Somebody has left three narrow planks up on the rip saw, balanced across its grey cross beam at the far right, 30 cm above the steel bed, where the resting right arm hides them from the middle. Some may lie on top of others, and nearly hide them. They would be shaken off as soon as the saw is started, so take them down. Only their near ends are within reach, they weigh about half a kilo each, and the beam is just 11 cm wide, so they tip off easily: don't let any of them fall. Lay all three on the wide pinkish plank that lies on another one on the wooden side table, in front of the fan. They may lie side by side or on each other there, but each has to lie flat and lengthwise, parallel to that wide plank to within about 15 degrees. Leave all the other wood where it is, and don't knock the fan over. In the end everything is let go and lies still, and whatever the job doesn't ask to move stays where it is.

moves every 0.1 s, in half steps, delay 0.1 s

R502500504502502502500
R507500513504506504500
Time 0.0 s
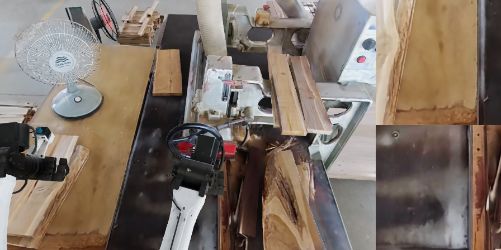C547 R508680357503589546600499494095 L396678365502587549600501494094

R512498529509514509500
R522498546515524517500
R533496565522532524500
R543492581531538532500
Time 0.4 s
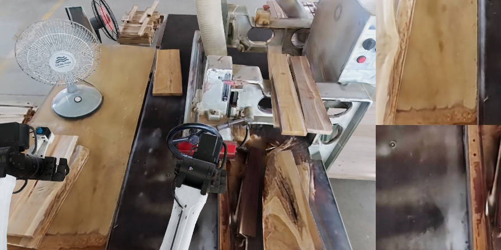C547 R512680361504586550599504485095 L396678365502587549600501494094

R552488594537544539500
R563482603544546545500
R575476608550548548500
R587468607554548550500
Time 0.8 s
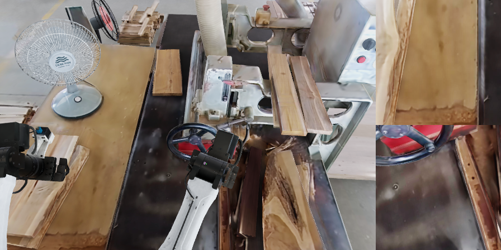C547 R523680374504578563590525464095 L396678365502587549600501494094

R597462602557548554500
R604456596561544555500
R611454585563542557500
R616452571565536557500
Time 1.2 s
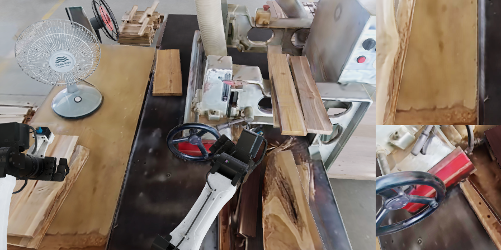C547 R539678385506563577571552452095 L396678365502587549600501494094

R619448557565530555500
R618446541565524553500
R614446525562518549500
R607450509560512545500
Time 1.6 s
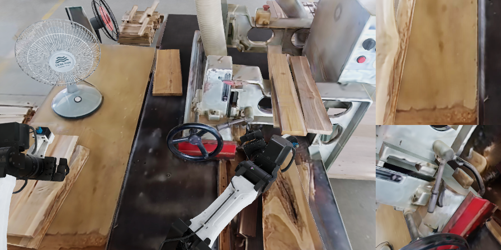C547 R562674391510539591539583460095 L396678365502587549600501494094

R600454496556506542500
R589460485551502538500
R578464476545498534500
R566470469540494529500
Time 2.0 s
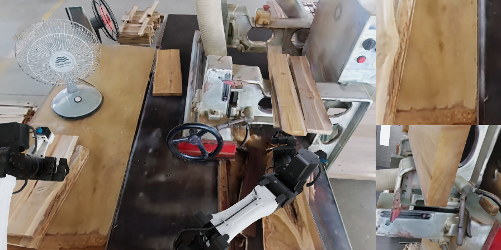C547 R580671388512519597517596479095 L396678365502587549600501494094

R555474465534492525500
R543482464530490522500
R533488465524490518500
R524492470519490512500
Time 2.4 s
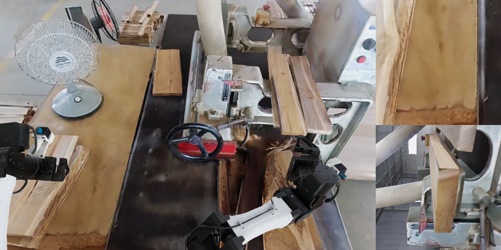C547 R589670382511508599506599492095 L396678365502587549600501494094

R514494477515490509500
R507496485510492505500
R500498494506492503500
R498502498504494502500
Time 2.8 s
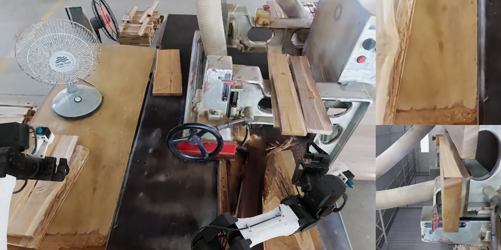C547 R593669378509501600500600499095 L396678365502587549600501494094

R498504500
R502506500
R502510500
R502510500
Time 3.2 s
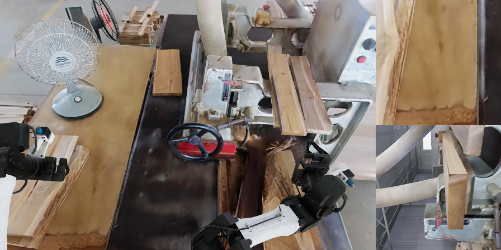C547 R592668378507500600500600500095 L396678365502587549600501494094

R502510500
R502506498
hold
hold
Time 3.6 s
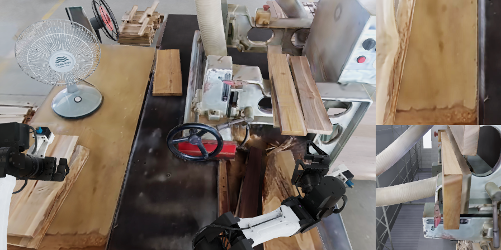C547 R592669378506500600500600500095 L396678365502587549600501494094

hold
hold
hold
R499506518500502500490
R499510536500502500490
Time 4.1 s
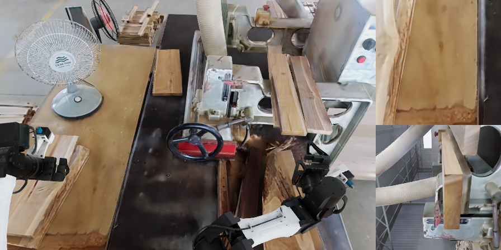C547 R592669378506500600500600500093 L396678365502587549600501494094

R499518560500502500475
R499520584500504500481
R499510580500504496490
R505490580502506494500
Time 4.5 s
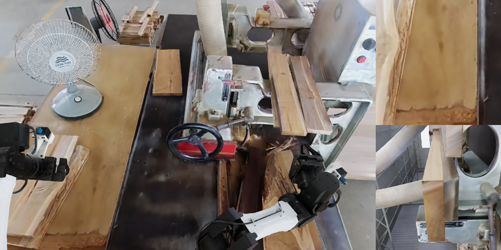C547 R591676388505502600496600498067 L396678365502587549600501494094

R510476573503506492500
R513474557503506492500
R508484553502506494500
R508490550500506498500
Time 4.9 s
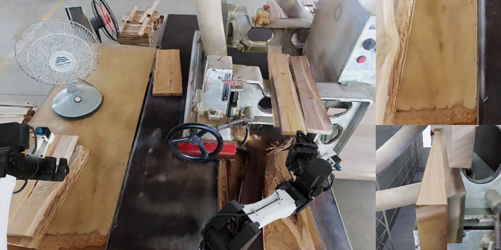C547 R592675397506500600499600500067 L396678365502587549600501494094

R508490550
R504488546
R503490538
R503488532
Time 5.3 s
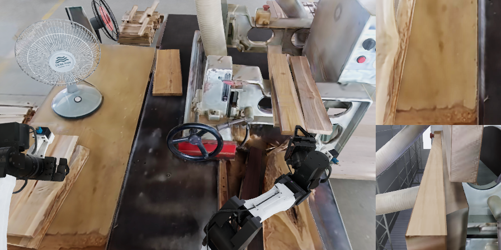C547 R593675403507500600499600500067 L396678365502587549600501494094

R502488530
R502488528
R500490528
R500490526
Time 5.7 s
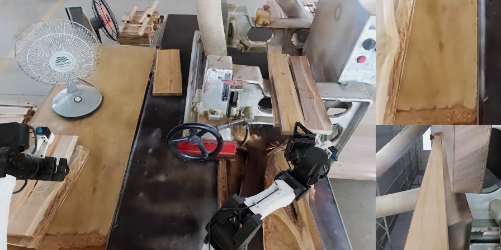C547 R594675406507500600499600500067 L396678365502587549600501494094

R498490526
R498490520
R497488516
R497488512
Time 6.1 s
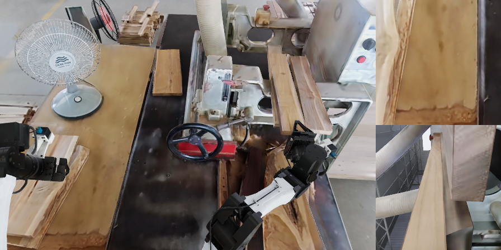C547 R594675408508500600498600500067 L396678365502587549600501494094

R499488510
R497488512
R497488512
R497490510
R498494506
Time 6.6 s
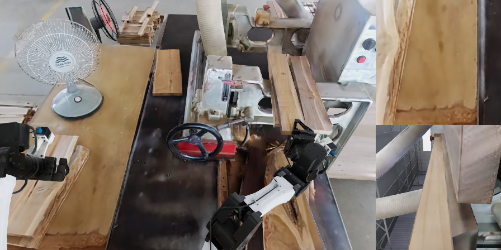C547 R594673409508500600499600500067 L396678365502587549600501494094

hold
hold
hold
hold
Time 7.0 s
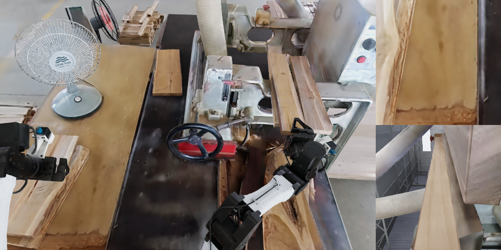C547 R594674410508501600500600499067 L396678365502587549600501494094

hold
hold
R500498502500500498480
R500498506500500498480
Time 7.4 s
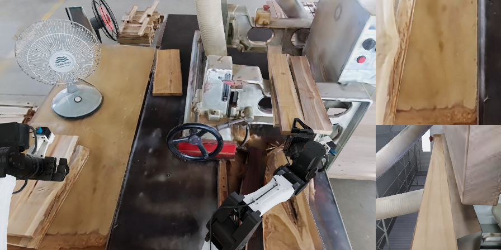C547 R594674410508501600500600499057 L396678365502587549600501494094

R500498506500500500460
R498502504500500500460
R496504502500500502466
R496506502500498502478
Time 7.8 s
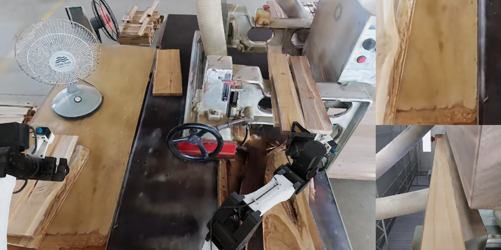C547 R594673410509500600501600500022 L396678365502587549600501494094

R496506502500498502478
R496504502500500502478
R496504502
R496506502
R496506502
R498506502
R498504502
R498504502
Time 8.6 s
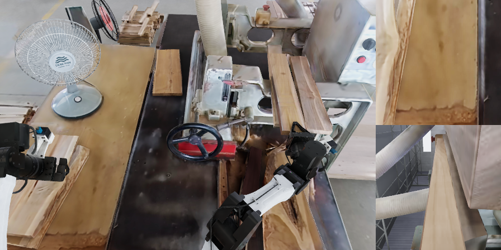C547 R594673410509500600501600500022 L396678365502587549600501494094

R498504502
R498504502
R498504502
hold
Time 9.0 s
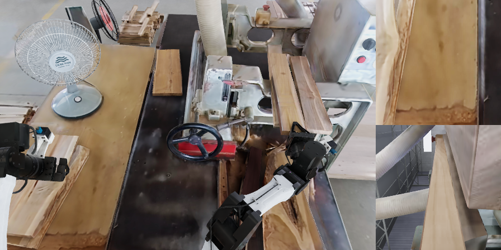C547 R594673410509500600501600500022 L396678365502587549600501494094

hold
R496494498500498498490
R494484497502498496490
R487460493505498492490
R483436487511498485490
R474400480516498477490
R466366475523498468490
R459342469527498464490
R459344469527498464490
R461346469527498464490
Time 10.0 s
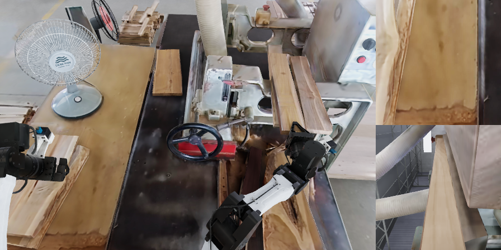C547 R594673410509500600500600500022 L396678365502587549600501494094

R463348469527498464490
R463348469529498462490
R463348469529498462490
R465350469527498464490
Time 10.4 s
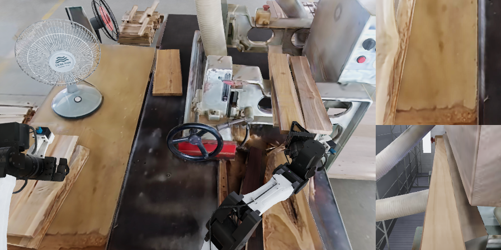C547 R594672410509500600500600500022 L396678365502587549600501494094

R467354469527498464490
R465338467533500457490
R474360472529500462490
R482380477527502464490
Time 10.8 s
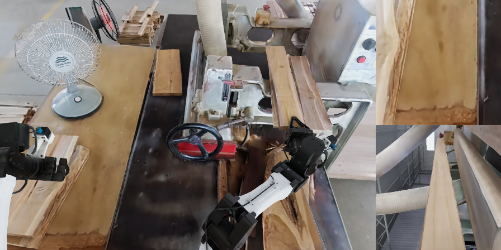C547 R589660408507495600506600505022 L396678365502587549600501494094

R491406485523502468490
R501436488520504476490
R507456491515506483490
R509464493513506485490
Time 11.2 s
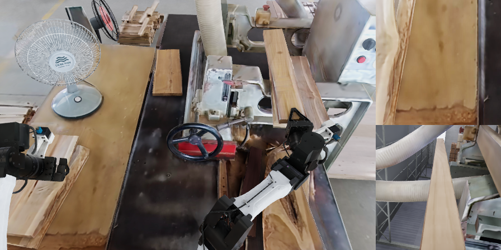C547 R586653407504489599514599510022 L396678365502587549600501494094

R511464493513508485490
R511464493513508485490
R513464493513508487490
R511466493513508487490
R511468493513508487490
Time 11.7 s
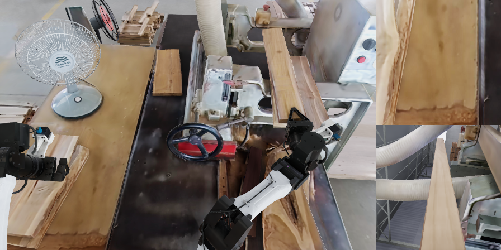C547 R586651407504488599516598511022 L396678365502587549600501494094

R512478495509508491490
R512490497506506496490
R510502499
R508510501
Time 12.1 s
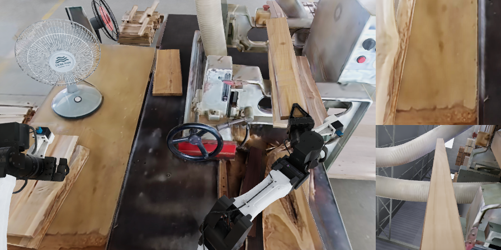C547 R587646406505482598522596516022 L396678365502587549600501494094

R508514503
R506514503
R506514503
R504514504
R504514504
R494512498498498504490
R483512493500498506490
R456510479505496510490
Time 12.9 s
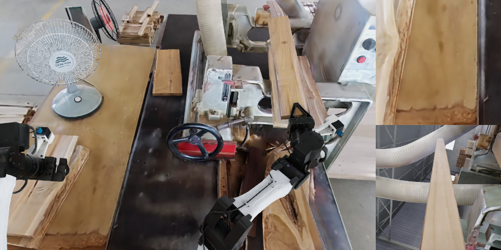C547 R587647406506482598522596517022 L396678365502587549600501494094

R431502465509494513490
R429484462511494509490
R412452459518490503490
R398432454524490498490
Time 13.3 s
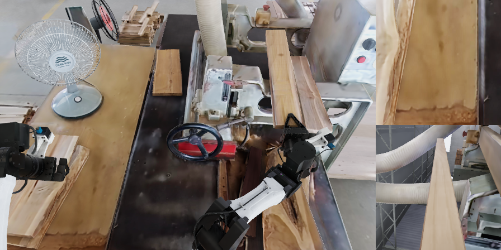C547 R582655402508485598510598514022 L396678365502587549600501494094

R385432447526488498490
R406440457522490496490
R409450461522488498490
R413466461520490502490
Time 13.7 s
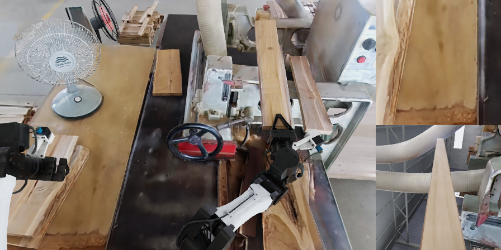C547 R569647396504475597511596524022 L396678365502587549600501494094

R406484455517490511490
R429490466513492511490
R429488468513492509490
R425490466513494509490
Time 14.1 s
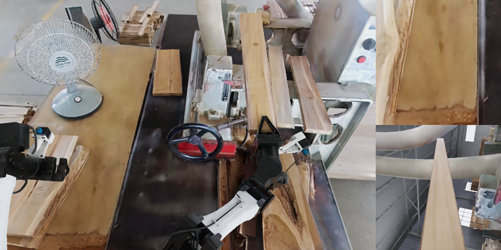C547 R557646391500470595506595530022 L396678365502587549600501494094

R415498461513494511490
R433498471511494509490
R434502475510492505490 L502500504
R432510477510492505490 L503502508502496500500
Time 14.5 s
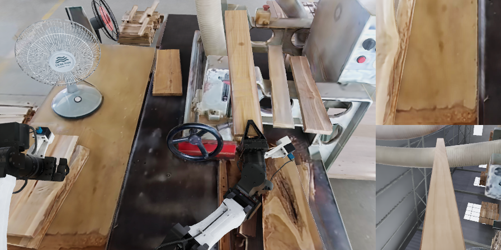C547 R545645387497466594503594534022 L396678365502587549600501494094

R420526474507490507490 L505502510
R438522481505492508490 L503502510
R436522483504492506490 L505500516504492500500
R434524481504492506490 L508502519504490500500
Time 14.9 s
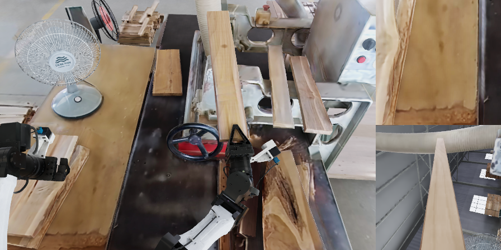C547 R534648384492464593500593536022 L397678366501587549600501496094

R422534478504490506490 L510504525504488500500
R439528485502492504490 L506502522504490500500
R437528485502492504490 L506502526506486500500
R436530483504492504490 L506504530506484500500
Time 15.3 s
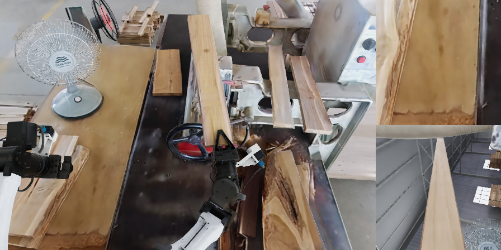C547 R523651382486463592496593537022 L398679368499587550600502499094

R424538480504492504490 L511504535508482499500
R441532485502494502490 L506502530506484500500
R443534485500494500490 L507504534508482499500
R442538483500496498490 L509502539510478499500
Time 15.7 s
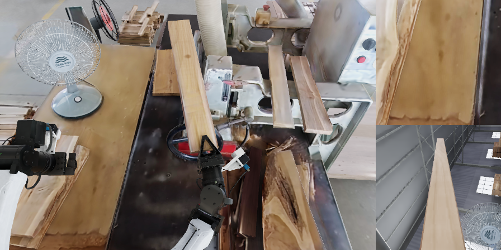C547 R512655380480463591493593537022 L400680372496586551600502505094

R434550481498496500490 L514504545510476499500
R449542488 L509502537508480499500
R449548488494496498490 L507502538508478499500
R449554488492498497490 L509502539510476501500
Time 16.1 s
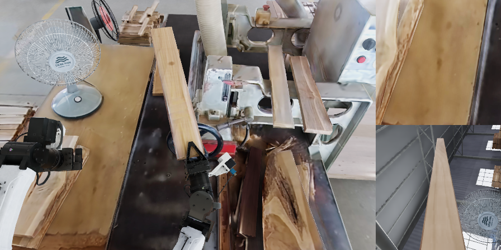C547 R502660378476463590492593536022 L402682377491585552599502513094

R441568487488498497490 L514502547512474501500
R453562494488498497490 L509500539510478501500
R454570496484496497490 L507498540512476501500
R452576496482496497490 L507494540512476501500
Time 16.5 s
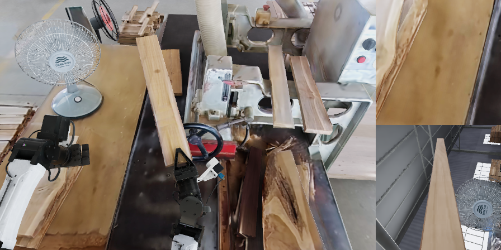C547 R493666376472466590493594533022 L405684382486584552598503521094

R441584493480496498490 L514494545514474501500
R453568492484496497490 L509490537514478499500
R449568492486494495490 L513488537514478499500
R447568488485494493490 L517486537514478501500
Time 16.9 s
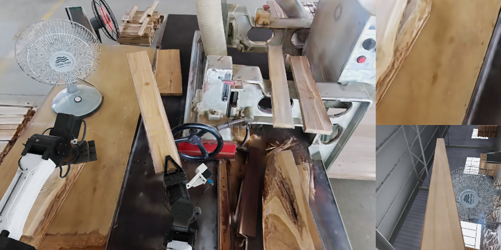C547 R484675375469475592493597524022 L407686386481583552595503530094

R437570485487494493490 L526490542514478501500
R449554484489494493490 L517492535512480501500
R444554482491492493490 L517494531512480501500
R442554481492492495490 L519490531512478501500
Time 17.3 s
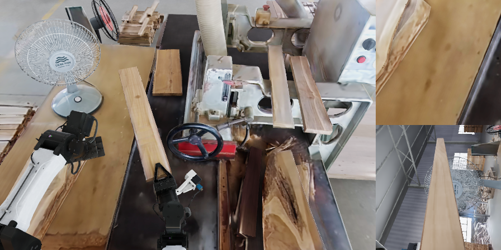C547 R476685375467483593494599516022 L411688391477582552593503536094

R432556477494490495490 L529490534512478501500
R446542480496490494490 L520492528510482499500
R442540479498486494490 L518498521508482501500
R436538475498484496490 L519496514506484502500
